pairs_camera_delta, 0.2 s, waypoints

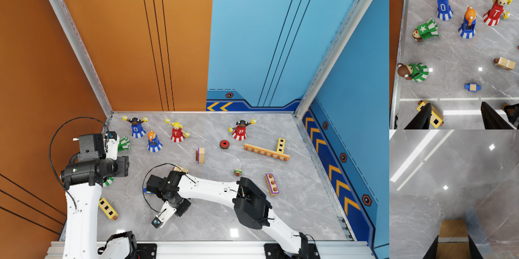R -72 332 835, -2 63 77, -75 -52 41, 31. L -276 128 725, 0 9 100, 100 0 0, 61. Camera 883, 0 -64 -77

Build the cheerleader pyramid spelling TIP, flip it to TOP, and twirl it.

R: position x=+11 y=-17 z=-21 rotation rx=-0.1 ry=+0.4 rz=-0.3 grip=-31 | L: position x=+0 y=+1 z=+0 rotation rx=+0.4 ry=+0.5 rz=-0.1 grip=+1
